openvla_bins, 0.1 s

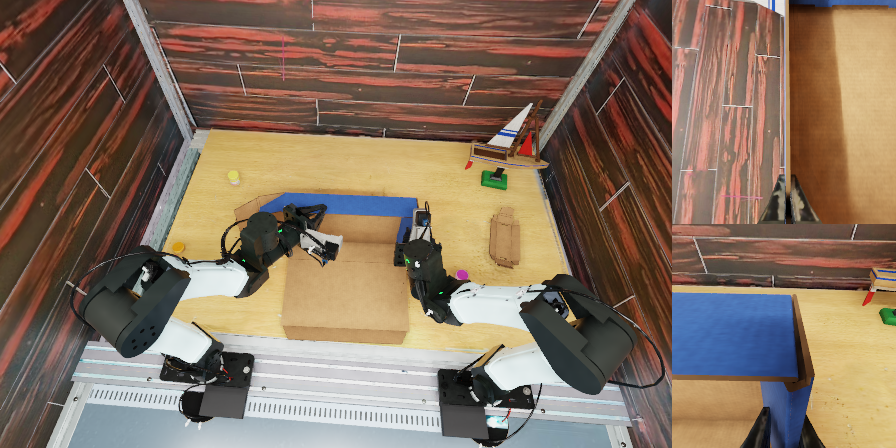R 186 20 892, 2 -61 79, 100 1 -2, 17. L -33 -34 850, 67 -55 49, -2 65 76, 2. Camera 883, 1 -55 -84

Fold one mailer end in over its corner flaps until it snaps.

127 128 128 128 128 128 37 128 128 128 128 127 129 0
